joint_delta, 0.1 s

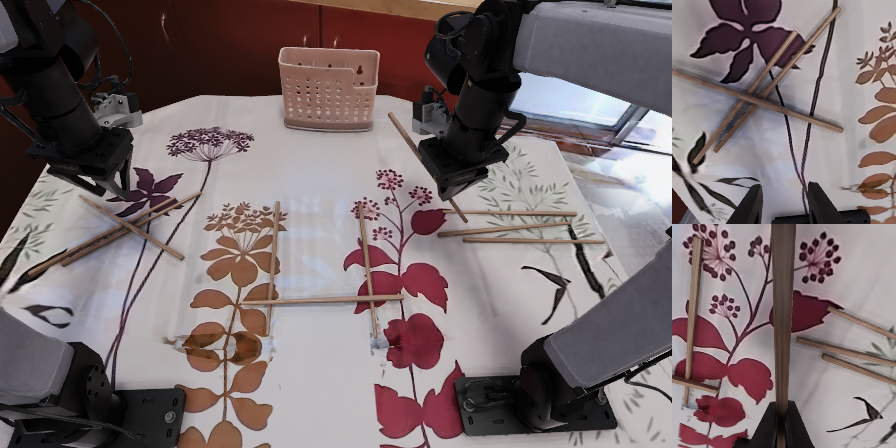R joints 17 92 76 -72 1 -2, 274 -192 124, 1 0 -100, 33 -94 0, 6. L joints 2 92 78 -76 -1 13, 280 295 135, -2 2 -100, -19 -98 -2, 32. Camera -80 -2 545, 58 -4 -82, -4 -100 2

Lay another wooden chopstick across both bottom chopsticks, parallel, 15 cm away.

R542528534481500436494 L556515522496511457501
